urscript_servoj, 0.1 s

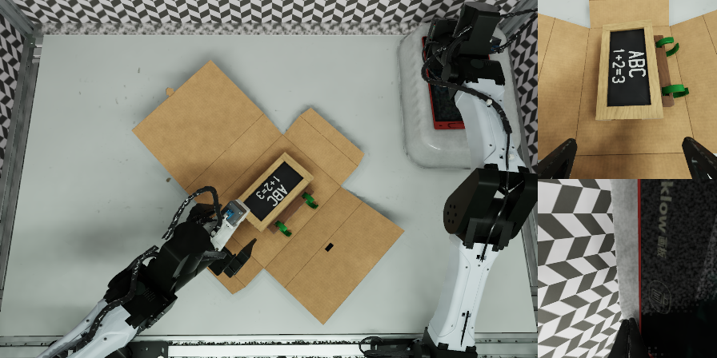R joints -6 151 135 -22 -3 88, 688 -373 85, 79 -4 -62, -62 3 -79, 0. L joints -42 73 32 -1 1 3, 255 68 88, 52 -52 -68, -71 -71 -1, 91. Camera 155 7 851, 25 -1 -97, -1 -100 1
servoj([-0.1078, 2.6294, 2.3598, -0.3873, -0.0469, 1.5278]) # right
rq_move(255) # right
servoj([-0.7261, 1.2709, 0.5619, -0.0155, 0.0189, 0.0565]) # left
rq_move(1) # left

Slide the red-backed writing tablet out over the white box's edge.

servoj([-0.1144, 2.5551, 2.2424, -0.3942, -0.0432, 1.5247]) # right
rq_move(0) # left
